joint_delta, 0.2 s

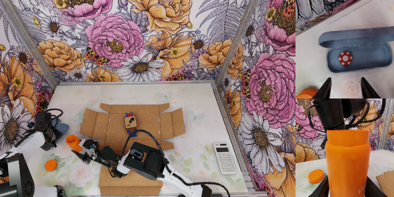R joints 67 145 76 77 0 0, 238 270 105, 38 91 15, 92 -38 1, 53. L joints 15 82 45 -29 -16 -41, 288 430 70, 31 37 -88, 85 -53 8, 46. Camera -119 -69 897, 63 -1 -77, -2 -100 0

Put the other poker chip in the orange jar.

R500500500500500500459 L503501489540490497499
